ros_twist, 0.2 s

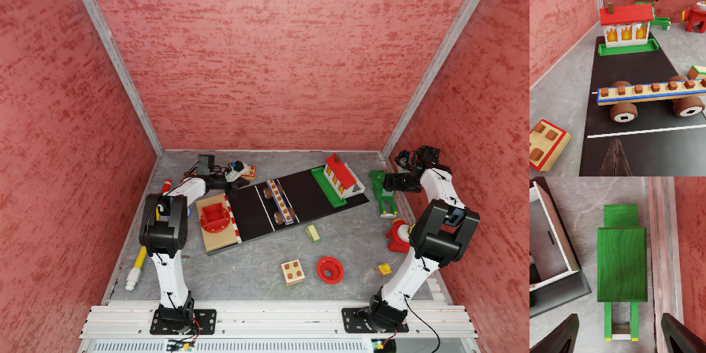R 449 -475 124, 47 -2 -88, -5 -100 0, 76. L 460 117 128, 28 -87 -41, -96 -28 -5, 0. Camera -119 58 886, 63 -1 -78, -1 -100 1

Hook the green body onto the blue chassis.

right_twist: {linear: {x: 0.030, y: -0.007, z: -0.046}, angular: {x: 0.00, y: -0.02, z: 0.00}}
right_gripper: {position: 0.075}
left_twist: {linear: {x: 0.000, y: 0.000, z: 0.000}, angular: {x: 0.00, y: 0.00, z: 0.00}}
left_gripper: {position: 0.000}
